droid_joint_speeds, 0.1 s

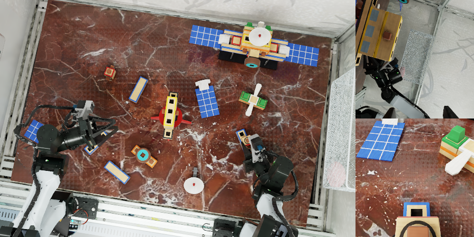R joints -16 83 14 29 -39 -28, 305 -280 47, 75 44 -50, 51 -86 0, 31. L joints 1 61 24 29 65 -102, 270 159 238, 44 -89 -5, 30 10 95, 39. Camera 126 -62 1361, 17 3 -98, 15 -99 0

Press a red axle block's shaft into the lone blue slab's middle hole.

[0.01, 0.03, 0.01, -0.05, 0.02, -0.01, 1.00, 0.00, 0.00, 0.00, 0.00, 0.00, 0.00, 0.59]
